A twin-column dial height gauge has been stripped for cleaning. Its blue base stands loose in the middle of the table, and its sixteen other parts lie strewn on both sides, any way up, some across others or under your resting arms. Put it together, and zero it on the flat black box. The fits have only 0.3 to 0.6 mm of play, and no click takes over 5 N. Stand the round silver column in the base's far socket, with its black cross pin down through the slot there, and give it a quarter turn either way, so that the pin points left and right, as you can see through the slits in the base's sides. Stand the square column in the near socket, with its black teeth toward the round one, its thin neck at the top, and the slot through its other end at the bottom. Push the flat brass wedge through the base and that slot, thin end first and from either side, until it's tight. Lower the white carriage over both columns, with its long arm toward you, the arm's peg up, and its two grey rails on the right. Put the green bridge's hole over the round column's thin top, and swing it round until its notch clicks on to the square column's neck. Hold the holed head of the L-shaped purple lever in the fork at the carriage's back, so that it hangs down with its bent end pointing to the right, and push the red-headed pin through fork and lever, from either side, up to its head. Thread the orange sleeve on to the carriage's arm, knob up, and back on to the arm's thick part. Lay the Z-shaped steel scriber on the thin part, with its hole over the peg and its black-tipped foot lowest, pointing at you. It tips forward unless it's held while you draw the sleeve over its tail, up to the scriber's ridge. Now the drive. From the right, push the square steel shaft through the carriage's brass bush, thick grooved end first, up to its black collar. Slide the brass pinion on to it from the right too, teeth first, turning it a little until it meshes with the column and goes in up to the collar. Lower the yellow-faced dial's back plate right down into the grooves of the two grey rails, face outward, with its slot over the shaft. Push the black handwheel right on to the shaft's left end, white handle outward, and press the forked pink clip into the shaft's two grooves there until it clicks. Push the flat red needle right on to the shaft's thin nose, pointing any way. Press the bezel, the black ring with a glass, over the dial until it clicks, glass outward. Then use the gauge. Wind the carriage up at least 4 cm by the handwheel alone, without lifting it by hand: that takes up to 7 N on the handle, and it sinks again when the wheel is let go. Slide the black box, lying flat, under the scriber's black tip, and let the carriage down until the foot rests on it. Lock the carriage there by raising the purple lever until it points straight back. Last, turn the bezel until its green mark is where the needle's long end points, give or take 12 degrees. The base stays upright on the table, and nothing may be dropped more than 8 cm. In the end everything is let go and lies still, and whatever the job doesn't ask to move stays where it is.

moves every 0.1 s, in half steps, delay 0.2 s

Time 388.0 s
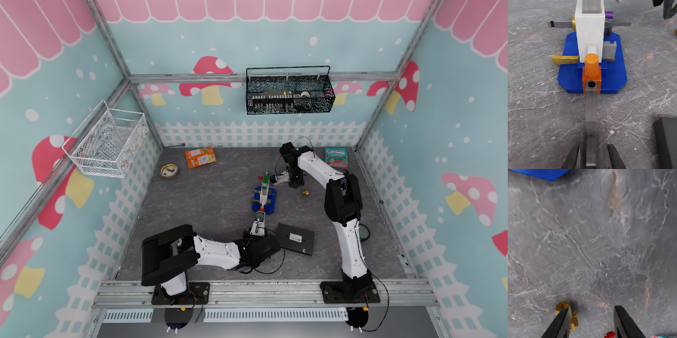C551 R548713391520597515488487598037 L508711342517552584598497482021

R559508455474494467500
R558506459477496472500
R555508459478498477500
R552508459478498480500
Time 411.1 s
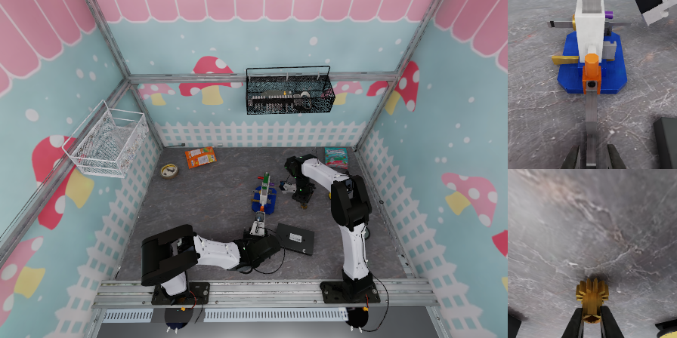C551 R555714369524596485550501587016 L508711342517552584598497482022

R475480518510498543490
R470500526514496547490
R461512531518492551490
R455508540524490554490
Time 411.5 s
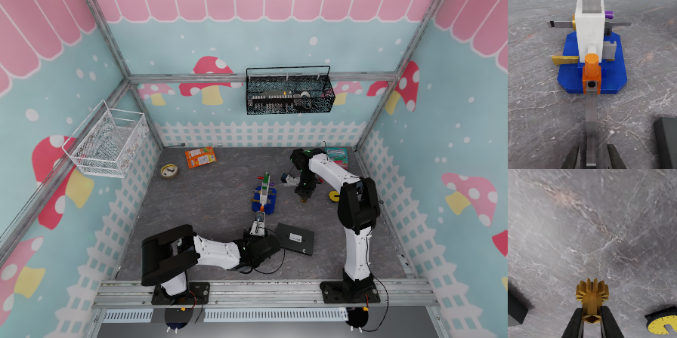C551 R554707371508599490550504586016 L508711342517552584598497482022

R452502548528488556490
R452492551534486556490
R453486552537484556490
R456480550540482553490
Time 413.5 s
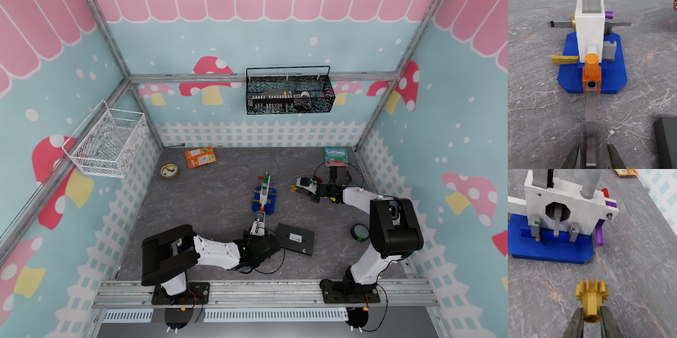C551 R546698376422550538519460590016 L508711342517552584598497482022

R468468481567468522490
R459492483559472519490
R455510487548476515490
R456522495536480512490
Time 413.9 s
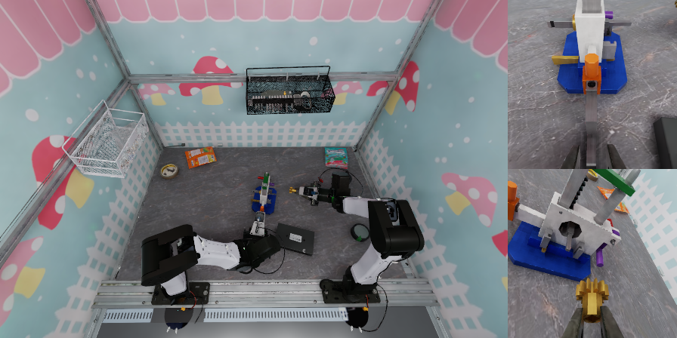C551 R544697372414533539513440579016 L508711342517552584598497482022

R458518493529484511490
R468508495525488509490
R470504498518490508490
R472502499513492507490
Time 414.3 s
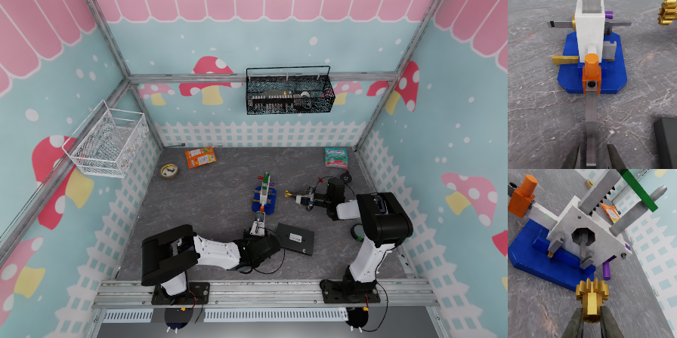C551 R539702370411526538510430571016 L508711342517552584598497482022

R472506499507494507490
R472508499504496507490
R473512501503498506490
R474514502
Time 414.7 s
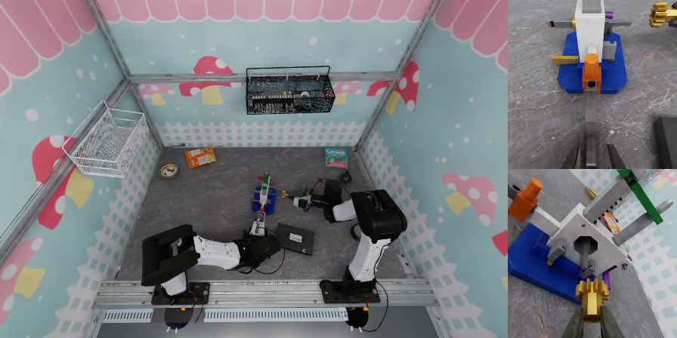C551 R536703370410522536509427568016 L508711342517552584598497482022

R480514502
R486512502
R491510503
R493510501
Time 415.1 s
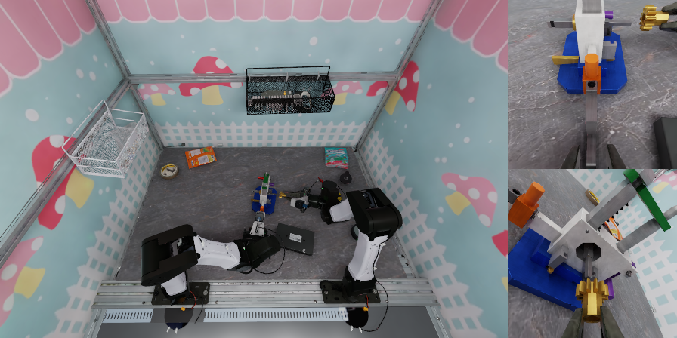C551 R534703370409521536510427567016 L508711342517552584598497482022

R493510501
R492510500
R494508500
R496502501
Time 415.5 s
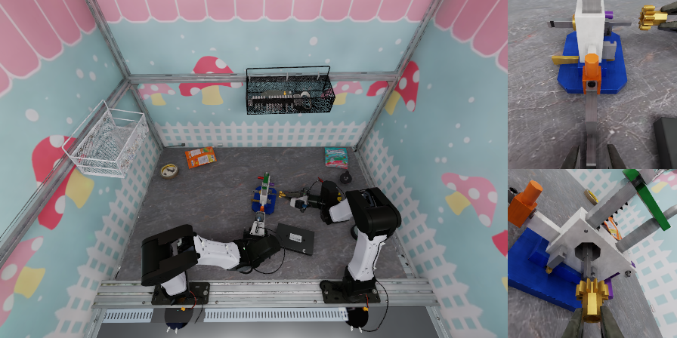C551 R533704370409521537510427568016 L508711342517552584598497482022

hold
hold
hold
hold
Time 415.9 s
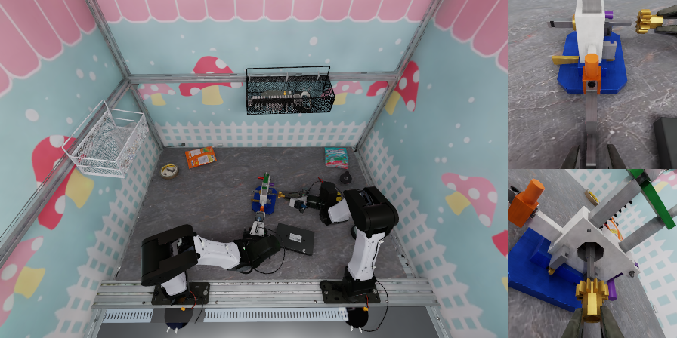C551 R533704371409520536511427567016 L508711342517552584598497482022

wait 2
R497502500501498499490
R493502501
R490502501506498497490
R489502503507498496490
R491500505509500497490
R496498507507500499490
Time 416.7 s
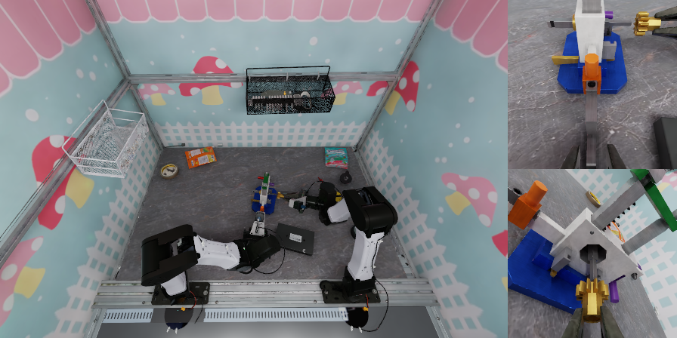C551 R532705370409521535510427567016 L508711342517552584598497482022

R500496508506500497490
R501494507507500499490
R501492507507500499490
R501494507
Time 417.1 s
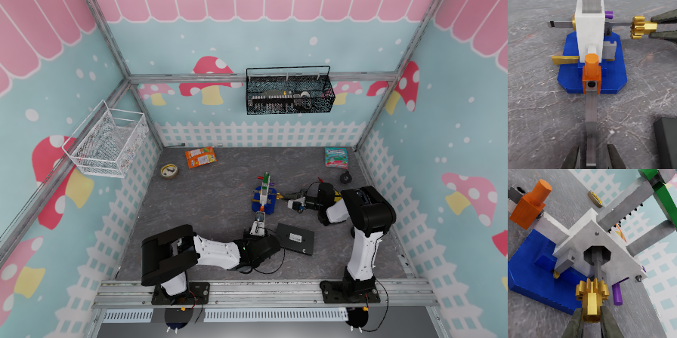C551 R531706370409521535509426567016 L508711342517552584598497482022

R501494507
R501496504
hold
hold
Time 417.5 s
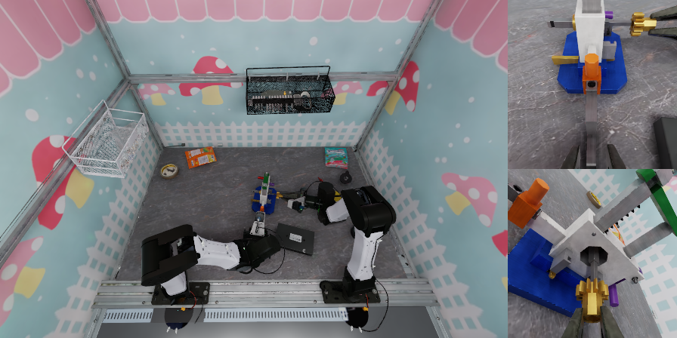C551 R531705371409520536509424565016 L508711342517552584598497482022

hold
R501500501
R499498501
R497498503
R496498504
R496498504
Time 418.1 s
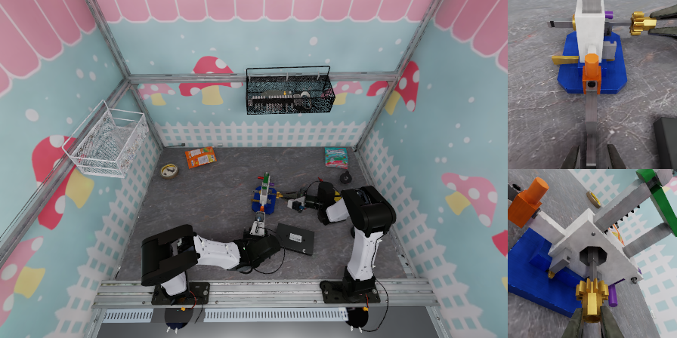C551 R531705371409520536509424565016 L508711342517552584598497482022

R496498501
R496500498
R496500498
R496500498
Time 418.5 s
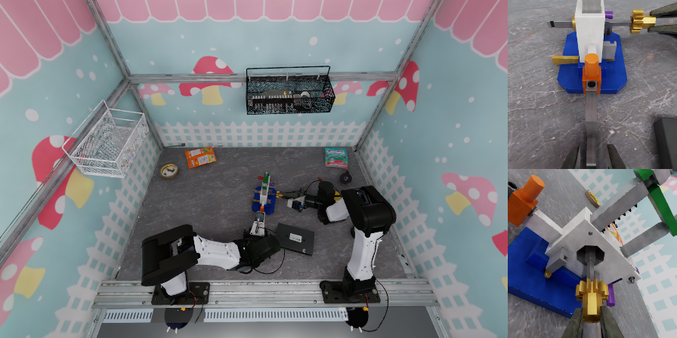C551 R531705371409520536509424564016 L508711342517552584598497482022

hold
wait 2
R499500501
R496500501
R496500501
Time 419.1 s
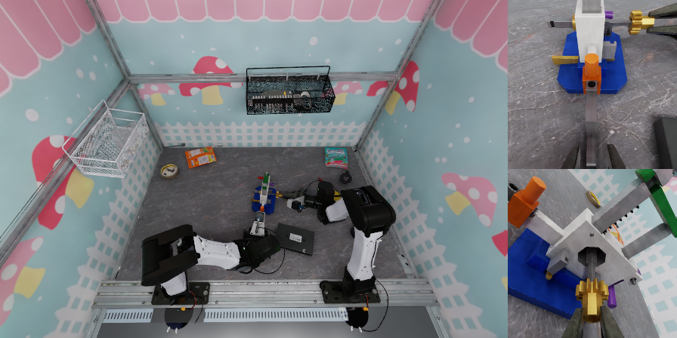C551 R530705371409520536508424565016 L508711342517552584598497482022

R494500500500498500490
hold
hold
hold
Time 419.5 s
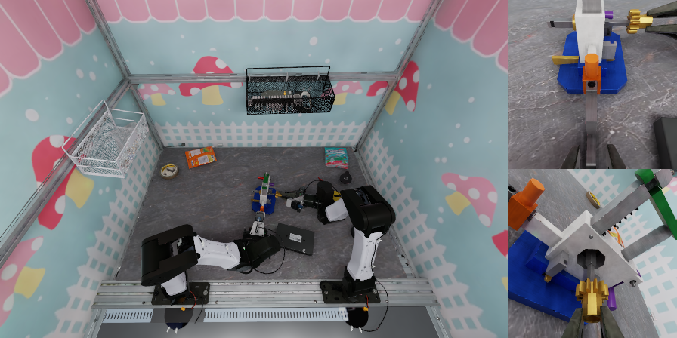C551 R530705371409520536508424565016 L508711342517552584598497482022

hold
R492502500
R482502501501500501490
R474502502
R474502505
R484498509
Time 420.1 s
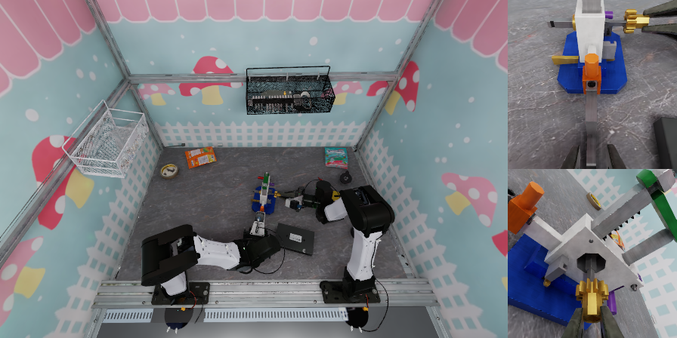C551 R527705371408520534507425565016 L508711342517552584598497482022

R486496508
R487496507
R490496507
R493496507
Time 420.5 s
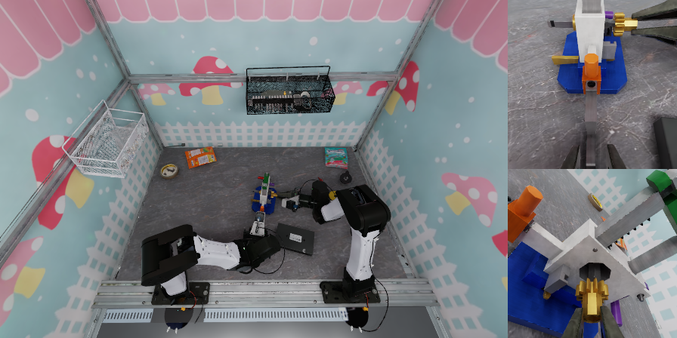C551 R524705371408521534508425565016 L508711342517552584598497482022

R494496505
R493496507
R490496507
R490496507
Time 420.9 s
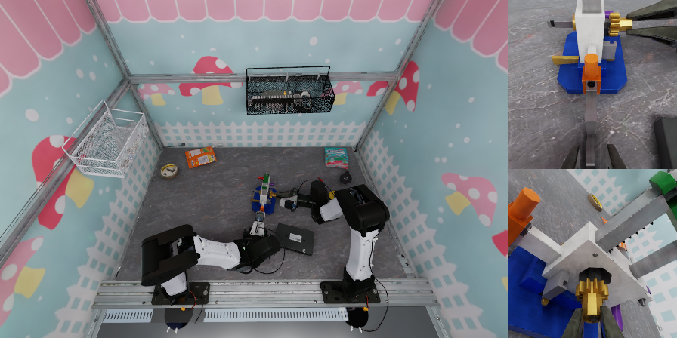C551 R523705372409521535508425565016 L508711342517552584598497482022

R493496504
R497498503
hold
hold
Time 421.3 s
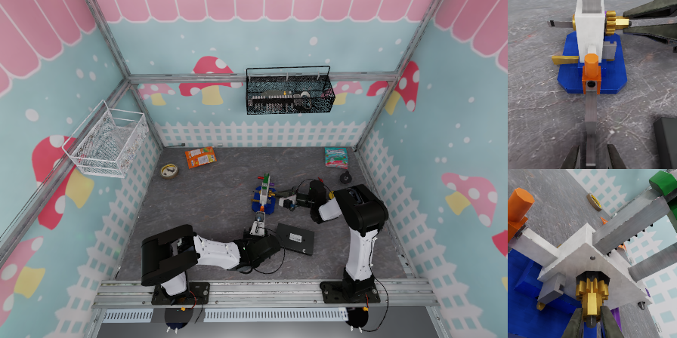C551 R522705372409521535508425565016 L508711342517552584598497482022

R491498503489502503490
R487498504474502505490
R484498504463502507490
R484500504457502507490
R489500503467502506490
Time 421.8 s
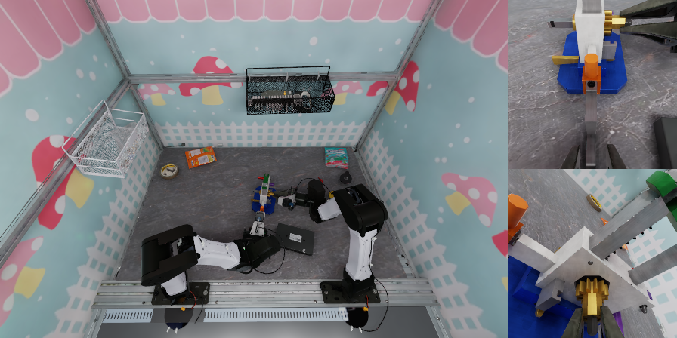C551 R520704373408521534510430571016 L508711342517552584598497482022

R490498501479500504490
R493498501487500501490
R490498501493500501490
R491498503
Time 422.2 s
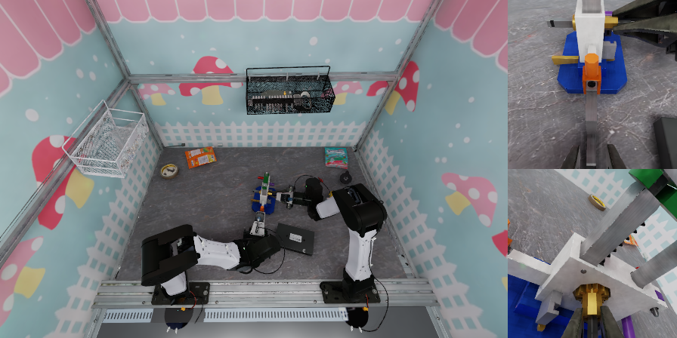C551 R519704373408523531512439579016 L508711342517552584598497482022

R493498501
R496498501
R496498501
R496498501
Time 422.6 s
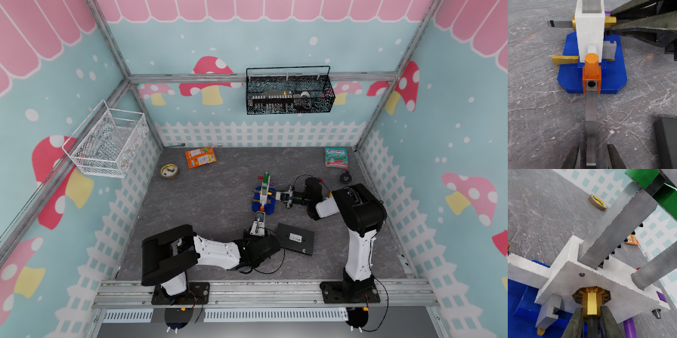C551 R518704373408523531512441580016 L508711342517552584598497482022

R496498501
R496498501
hold
R493498501
R491498503
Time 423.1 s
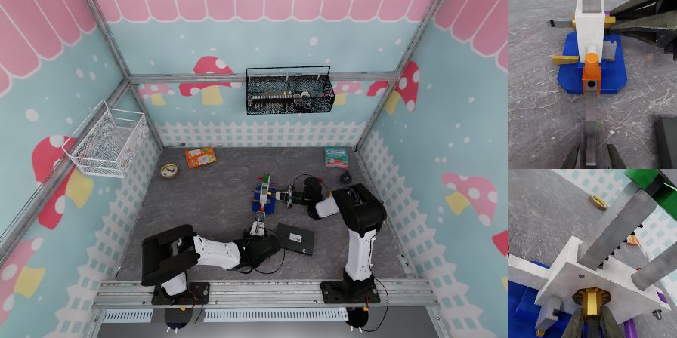C551 R518704373408524531512441580016 L508711342517552584598497482022

R491498503
R491498503
R496498501
R496498501
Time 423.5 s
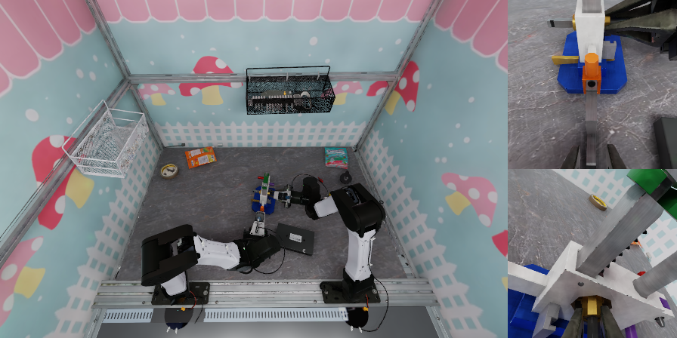C551 R516704374408524531512441580016 L508711342517552584598497482022

R496498501
R496498501
R496498501
R496498501
R496498501
R496498501
R496498501
hold
R496498501
R496498501
R496498501
R496498501503500500514
R496498501503500500506
R510476485
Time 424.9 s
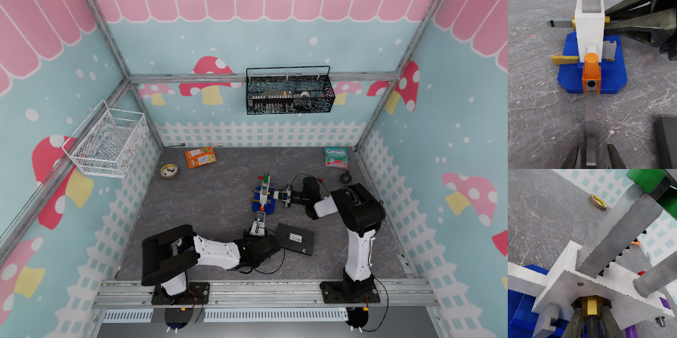C551 R516704374408524531512442580017 L508711342517552584598497482022

R529452470
R556418475500504497500
R578394487497508494500
R592418512491518484500
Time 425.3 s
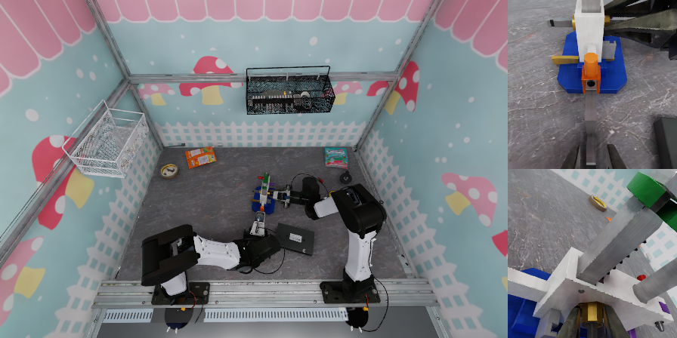C551 R516699372408524531512441580021 L508711342517552584598497482022

R597464530479526475500
R572506520477522475500
R569538520471524469508
R573546522470528465508
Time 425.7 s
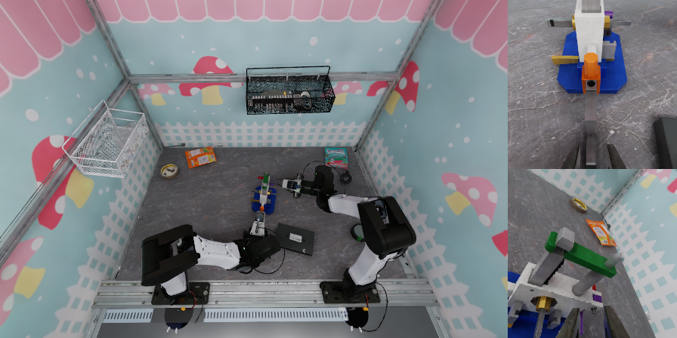C551 R526684378413528541516439577021 L508711342517552584598497482022

R583544532473534460514
R588544535474536458509
R590554525474534455513
R591562518472532453508
